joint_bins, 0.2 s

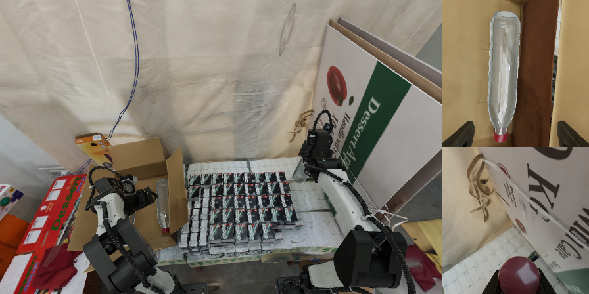R joints -5 87 74 -21 26 17, 436 -343 332, 71 -51 -49, -59 -81 0, 31. L joints 37 96 67 -46 31 14, 330 371 174, 49 -27 -83, 21 -88 42, 80. Camera -50 59 916, 66 -2 -75, -5 -100 -2

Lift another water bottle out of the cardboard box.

127 128 124 131 127 127 0 128 128 125 133 127 132 215
